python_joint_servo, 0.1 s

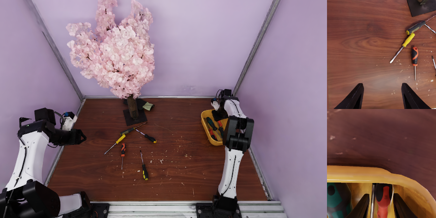R joints -12 137 116 -51 1 -27, 522 -416 33, 27 -7 -96, 25 -96 14, 34. L joints 22 75 70 -66 17 18, 274 363 191, 42 -16 -89, -1 -98 18, 55. Camera -125 -54 860, 66 0 -75, 0 -100 0
right.servo_j([-0.206, 2.389, 2.031, -0.895, 0.021, -0.477])
right.gripper.move(0.034)
left.servo_j([0.388, 1.302, 1.226, -1.153, 0.297, 0.308])
left.gripper.move(0.055)

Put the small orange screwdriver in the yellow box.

right.servo_j([-0.205, 2.383, 2.039, -0.899, 0.021, -0.476])
left.gripper.move(0.056)
